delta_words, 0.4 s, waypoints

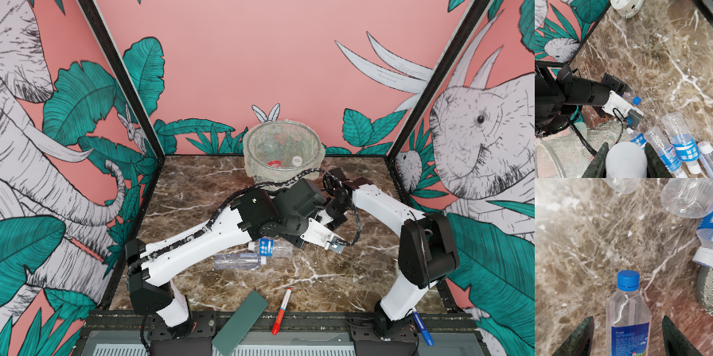R 204 784 436, -24 97 8, -52 -20 83, 57. L 126 575 305, 55 77 30, -43 58 -69, 28. Camera 884, 0 77 64, 100 -1 0

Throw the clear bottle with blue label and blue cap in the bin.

R left 18 down 49 away 17 tipaway 2 cw 1 tipleft 1 close 1 L left 20 up 71 away 43 tipaway 3 ccw 11 tipright 9 close 10
